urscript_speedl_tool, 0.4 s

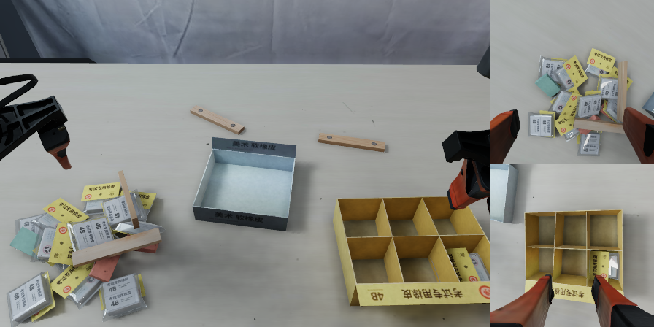R 231 328 279, -24 95 22, 97 25 0, 41. L -251 330 312, 0 96 30, 87 -15 48, 100. Camera 476, -1 71 71, 100 1 0

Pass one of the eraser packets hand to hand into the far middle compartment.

speedl(in_tool([0.025, -0.014, 0.050, 0.11, -0.28, -0.01]), a=5) # right
rq_move(152) # right
speedl(in_tool([0.003, 0.022, 0.059, 0.22, -0.21, -0.14]), a=5) # left
rq_move(0) # left
